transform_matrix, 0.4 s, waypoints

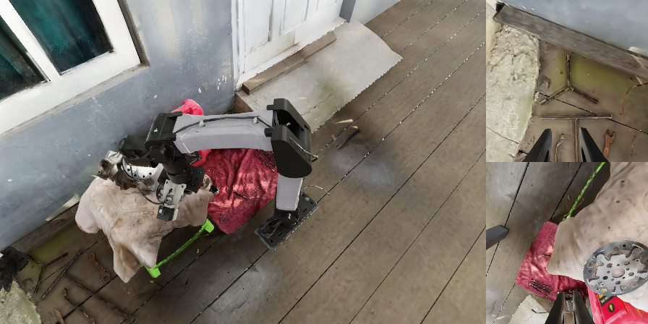R 214 -104 361, -1 0 -100, 84 55 -1, 10. L 449 408 181, 45 17 -88, 35 -94 -1, 29. Camera -120 -17 1014, 39 -34 -85, -66 -75 -1
right matrix: -0.549 0.836 -0.005 0.214 0.836 0.549 -0.003 -0.104 0.001 -0.006 -1.000 0.361; gripper: 0.010
left matrix: 0.824 0.345 0.449 0.449 0.299 -0.939 0.172 0.408 0.481 -0.007 -0.877 0.181; gripper: 0.029

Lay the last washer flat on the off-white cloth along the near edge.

right matrix: -0.660 0.751 0.002 0.210 0.751 0.660 -0.024 -0.046 -0.020 -0.014 -1.000 0.362; gripper: 0.004
left matrix: 0.824 0.346 0.449 0.449 0.300 -0.938 0.173 0.408 0.481 -0.007 -0.877 0.181; gripper: 0.030
